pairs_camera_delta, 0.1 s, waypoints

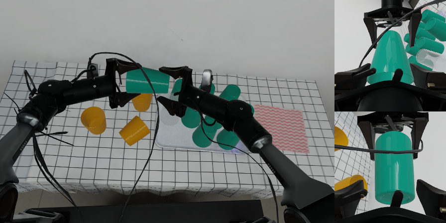R -11 -76 654, -81 -39 44, 10 -83 -55, 88. L -90 -90 649, 85 -25 47, -10 80 60, 78. Camera 838, 8 -45 -89

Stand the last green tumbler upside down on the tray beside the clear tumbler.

R: position x=-2 y=-7 z=+0 rotation rx=+0.4 ry=+0.6 rz=+0.9 grip=-64 | L: position x=+0 y=+0 z=+0 rotation rx=+0.7 ry=+0.0 rz=+0.4 grip=-41
